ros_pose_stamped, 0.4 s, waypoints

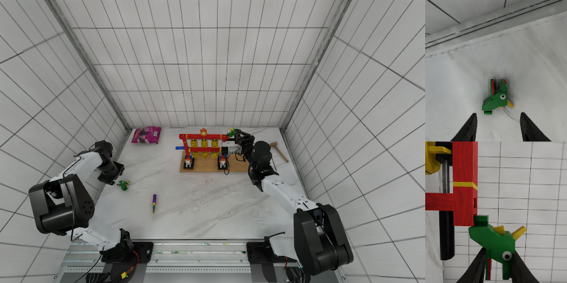R 434 -173 279, 93 37 1, -1 1 100, 28. L 303 444 75, 6 20 -98, 96 -27 0, 51. Camera -47 -62 794, 64 1 -77, 0 -100 -1
right_pose: {position: {x: 0.4345, y: -0.1730, z: 0.2794}, orientation: {x: 0.393, y: 0.584, z: 0.584, w: 0.404}}
right_gripper: {position: 0.0278}
left_pose: {position: {x: 0.3033, y: 0.4442, z: 0.0749}, orientation: {x: -0.791, y: -0.603, z: -0.083, w: 0.061}}
left_gripper: {position: 0.0511}

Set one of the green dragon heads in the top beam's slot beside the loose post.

right_pose: {position: {x: 0.4342, y: -0.1730, z: 0.2773}, orientation: {x: 0.392, y: 0.584, z: 0.585, w: 0.404}}
right_gripper: {position: 0.0141}
left_pose: {position: {x: 0.3032, y: 0.4442, z: 0.0749}, orientation: {x: -0.791, y: -0.603, z: -0.083, w: 0.061}}
left_gripper: {position: 0.0513}
